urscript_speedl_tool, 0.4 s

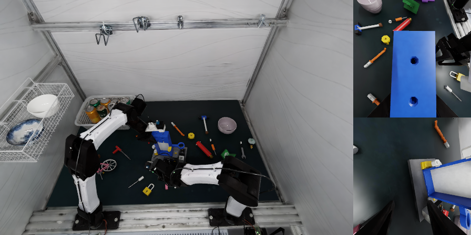R -64 826 365, -24 76 61, 29 -54 79, 63. L -113 719 471, 59 80 -10, -16 0 -99, 36. Camera 879, 0 76 65, 100 1 0

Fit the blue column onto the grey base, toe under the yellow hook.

speedl(in_tool([0.000, 0.000, 0.000, 0.00, 0.00, 0.00]), a=5) # right
rq_move(72) # right
speedl(in_tool([0.030, -0.003, 0.019, 0.02, -0.15, 0.03]), a=5) # left
rq_move(255) # left
